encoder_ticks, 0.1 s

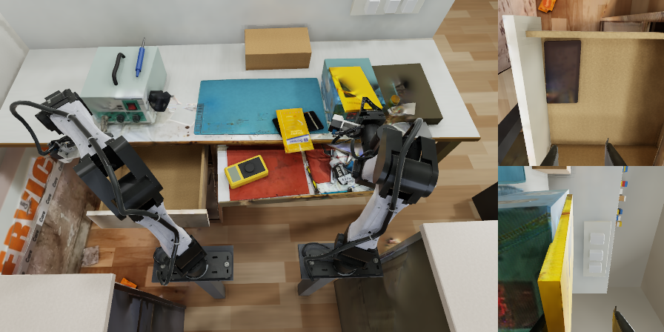R joints -21 106 29 77 -20 -90, 432 -304 158, 100 0 2, -2 1 100, 45. L joints 42 104 93 -78 -2 -48, 247 440 151, -1 6 -100, 100 1 -1, 32. Camera -162 43 871, 48 1 -87, -2 -100 -2
1813,3253,2376,2928,1823,1023,45,2527,3230,3105,1163,2022,1502,32

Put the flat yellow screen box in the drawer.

1823,3264,2372,2920,1838,1024,0,2527,3230,3105,1163,2022,1502,32
